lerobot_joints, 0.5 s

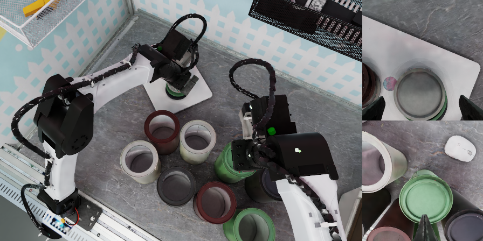R joints 35 109 111 -79 0 0, 335 -76 195, 19 12 -97, 56 -83 0, 0. L joints -11 122 99 -37 0 0, 520 208 73, 47 -8 -88, -18 -98 -1, 99. Camera 135 5 762, 33 17 -93, 48 -88 2
{"right_j1.pos": 34.6, "right_j2.pos": 109.1, "right_j3.pos": 111.4, "right_j4.pos": -78.8, "right_j5.pos": 0.4, "right_j6.pos": 0.5, "right_grip.pos": 0, "left_j1.pos": -10.7, "left_j2.pos": 122.5, "left_j3.pos": 98.7, "left_j4.pos": -37.0, "left_j5.pos": -0.3, "left_j6.pos": 0.2, "left_grip.pos": 99}

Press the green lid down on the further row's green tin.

{"right_j1.pos": 34.3, "right_j2.pos": 108.2, "right_j3.pos": 106.2, "right_j4.pos": -74.4, "right_j5.pos": 0.4, "right_j6.pos": 0.2, "right_grip.pos": 0, "left_j1.pos": -10.2, "left_j2.pos": 122.2, "left_j3.pos": 98.1, "left_j4.pos": -36.4, "left_j5.pos": 0.1, "left_j6.pos": 0.4, "left_grip.pos": 100}
